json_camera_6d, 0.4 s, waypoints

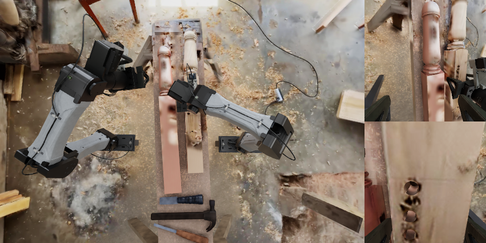R 44 -81 820, -1 -9 100, 100 -6 1, 88. L -166 -147 667, 34 -19 92, 93 -7 -36, 91. Camera 860, 3 -11 -99
{"right": {"position": [0.044, -0.081, 0.820], "rotation": [-0.063, -0.994, -0.094, 0.998, -0.064, 0.007], "gripper": 0.088}, "left": {"position": [-0.166, -0.147, 0.667], "rotation": [-0.132, -0.979, -0.154, 0.932, -0.070, -0.355], "gripper": 0.091}}

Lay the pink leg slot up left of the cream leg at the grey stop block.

{"right": {"position": [0.072, -0.110, 0.706], "rotation": [0.119, -0.989, -0.090, 0.904, 0.071, 0.421], "gripper": 0.089}, "left": {"position": [-0.093, -0.045, 0.705], "rotation": [-0.103, -0.980, -0.169, 0.992, -0.089, -0.087], "gripper": 0.090}}
